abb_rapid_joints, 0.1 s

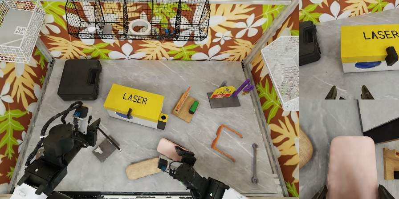R joints 58 62 13 6 26 -30, 201 -118 59, 72 33 -61, 69 -35 63, 66. L joints -21 51 36 -14 -3 -1, 297 199 208, 83 -27 -49, -31 -95 0, 32. Camera 66 -2 834, 46 -1 -89, 1 -100 1
T_ROB_R: MoveAbsJ [58.2,61.5,12.5,5.8,26.5,-30.5], vmax, fine, tool0;
T_ROB_R: g_MoveTo 66.2;
T_ROB_L: MoveAbsJ [-20.9,50.6,35.6,-14.3,-2.6,-1.0], vmax, fine, tool0;
T_ROB_L: g_MoveTo 32.2;

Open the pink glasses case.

T_ROB_R: MoveAbsJ [63.3,64.9,9.8,15.2,39.7,-31.9], vmax, fine, tool0;
T_ROB_R: g_MoveTo 62.1;
